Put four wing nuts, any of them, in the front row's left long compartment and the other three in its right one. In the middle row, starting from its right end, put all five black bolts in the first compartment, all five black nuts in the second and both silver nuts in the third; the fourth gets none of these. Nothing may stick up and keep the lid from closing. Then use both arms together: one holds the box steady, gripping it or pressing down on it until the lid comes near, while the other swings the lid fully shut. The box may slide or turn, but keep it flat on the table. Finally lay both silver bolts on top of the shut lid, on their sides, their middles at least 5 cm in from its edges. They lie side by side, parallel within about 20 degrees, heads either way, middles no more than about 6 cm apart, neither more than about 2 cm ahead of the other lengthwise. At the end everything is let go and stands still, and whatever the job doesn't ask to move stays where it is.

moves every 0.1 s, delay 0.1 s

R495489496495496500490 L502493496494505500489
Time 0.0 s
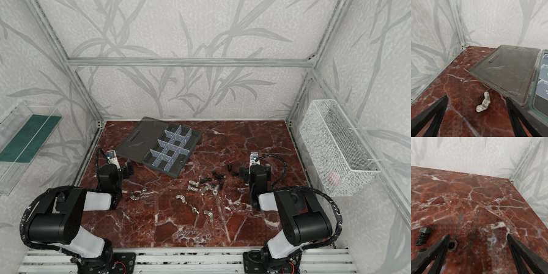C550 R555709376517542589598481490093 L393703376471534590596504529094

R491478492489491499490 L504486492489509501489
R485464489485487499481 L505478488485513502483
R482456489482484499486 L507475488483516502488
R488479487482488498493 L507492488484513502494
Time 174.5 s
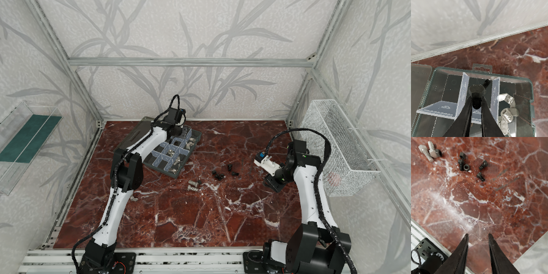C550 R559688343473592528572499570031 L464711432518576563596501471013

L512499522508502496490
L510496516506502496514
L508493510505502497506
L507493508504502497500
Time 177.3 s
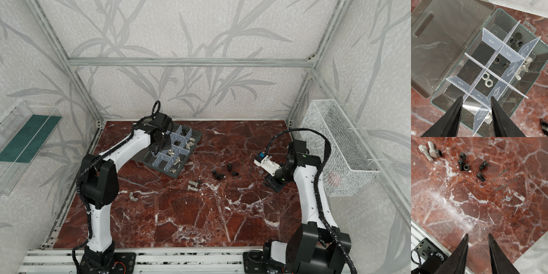C550 R559688343473592528572499570031 L443699393496591542597494522044

L487478468499488497500
L485481465498487497500
L481484457496486497500
L485482466497488497500
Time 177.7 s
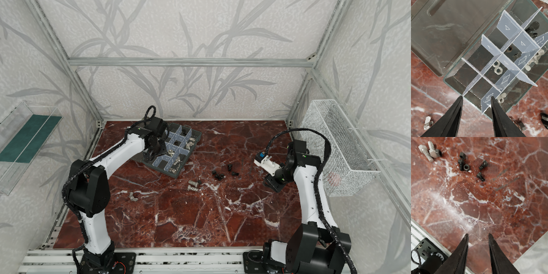C550 R559688343473592528572499570031 L438698382493593536594494533044

L486482466497488497500
L485485463496488497500
L481488455494486497500
L485487465496489497500
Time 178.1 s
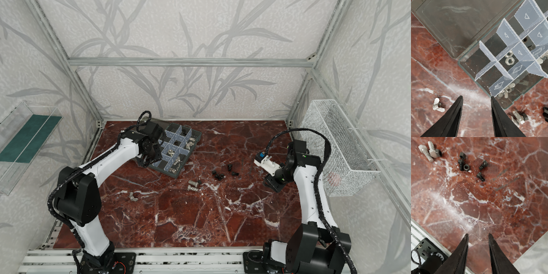C550 R559688343473592528572499570031 L434697371490595530591496542044

L486487466496488496500
L485489463495488495500
L483491457494487494500
L481492455495486494500
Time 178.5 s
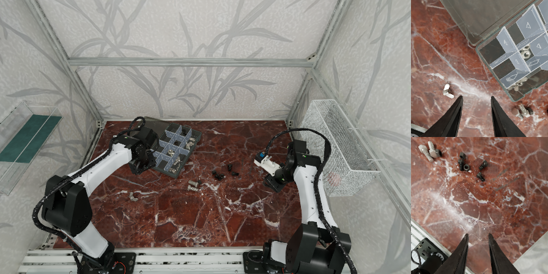C550 R559688343473592528572499570031 L428696361490596524585496552044

L480494456496486494500
L483496462497488495500
L483505467496489496500
L484514471496489496500
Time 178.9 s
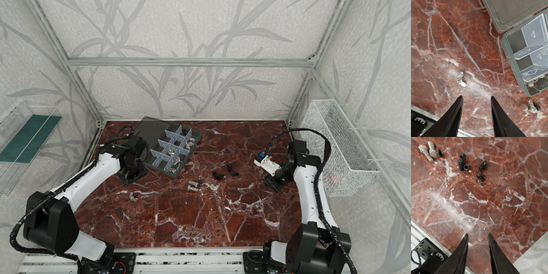C550 R559688343473592528572499570031 L422697349490598519579496561044

L485519474496489497500
L490519483497490497500
L496515493499492497500
L498513499500494497500
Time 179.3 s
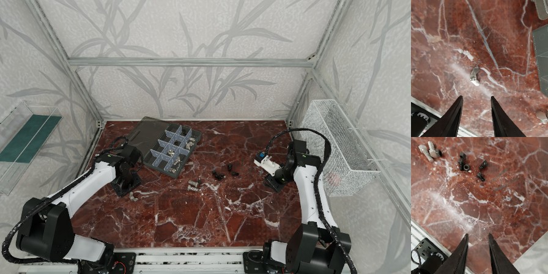C550 R559688343473592528572499570031 L417705341489599511573500568044

L499511500500495497500
L500509500499495498500
L501509500499496498500
L501508500499497498500
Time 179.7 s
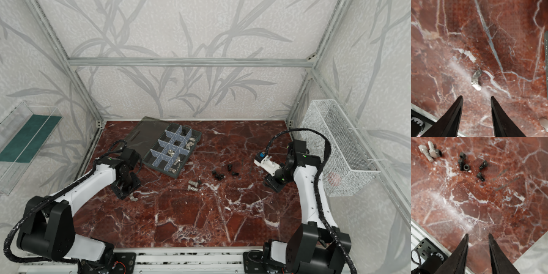C550 R559688343473592528572499570031 L416709341490599511571500571044

L501507499499497499500
L501507499499497499500
L501507499
L500506498
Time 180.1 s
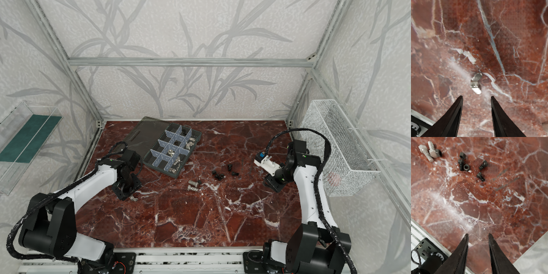C550 R559688343473592528572499570031 L416712341490599510570500571044

L500503499
hold
L501499499
L501498498
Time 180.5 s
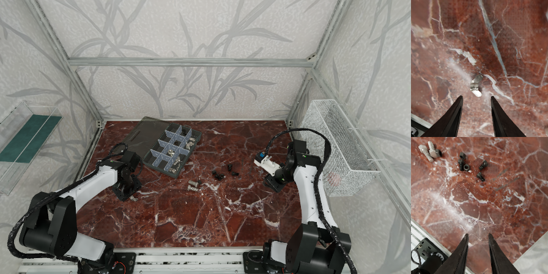C550 R559688343473592528572499570031 L415713341490599511570500572044

L501498498
L501498497
L501499497
L501498497
L501498497
L501498497
L501498497
L501498497
L501498497
L501498498
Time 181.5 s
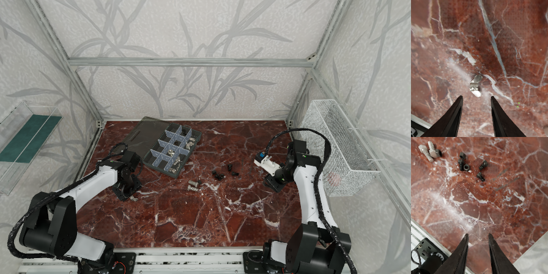C550 R559688343473592528572499570031 L415714341490599511569499572044

L501498499
L501498500
L501498501
L501498501
